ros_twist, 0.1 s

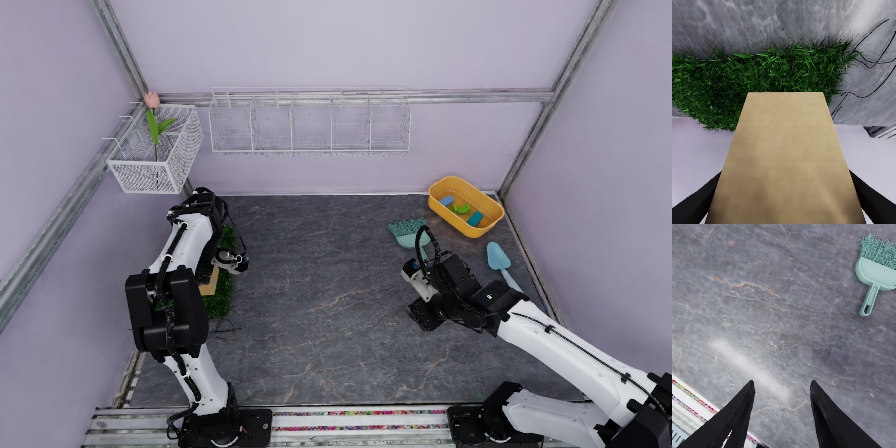R 227 -144 140, 40 28 -87, 58 -82 0, 55. L 346 420 131, 3 45 -89, -100 -2 -4, 80. Camera -126 59 878, 64 -1 -77, -1 -100 0

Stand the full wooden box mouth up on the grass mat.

right_twist: {linear: {x: 0.000, y: 0.000, z: 0.000}, angular: {x: 0.00, y: 0.00, z: 0.00}}
right_gripper: {position: 0.055}
left_twist: {linear: {x: -0.030, y: -0.007, z: -0.075}, angular: {x: -0.04, y: 0.13, z: 0.01}}
left_gripper: {position: 0.066}
